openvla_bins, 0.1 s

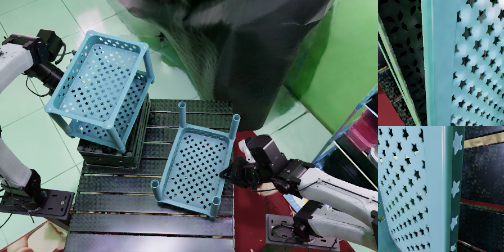R 105 148 962, -69 18 71, 68 51 53, 11. L -316 -76 987, 53 50 68, 79 -1 -61, 12. Camera 984, 0 -48 -88

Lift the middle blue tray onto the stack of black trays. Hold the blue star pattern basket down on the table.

128 128 128 128 128 128 0 128 128 128 127 127 128 0
